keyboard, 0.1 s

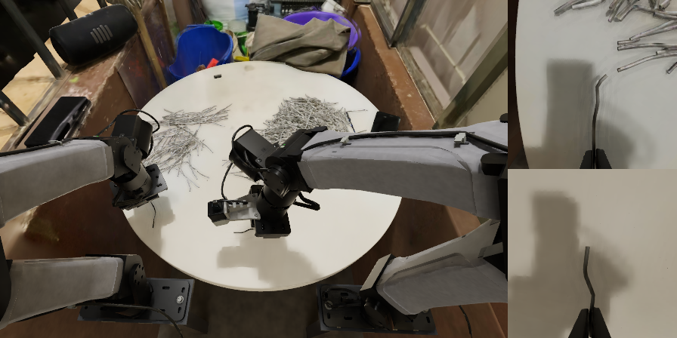R 3 518 218, -23 97 -3, -11 0 99, 4. L -265 541 311, -17 95 25, 86 1 51, 4. Camera 578, -1 81 58, 100 2 0

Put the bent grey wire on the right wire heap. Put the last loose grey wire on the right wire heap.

R> d4 r1 w1 e2 x4 L> d9 r6 w6 e1 x4
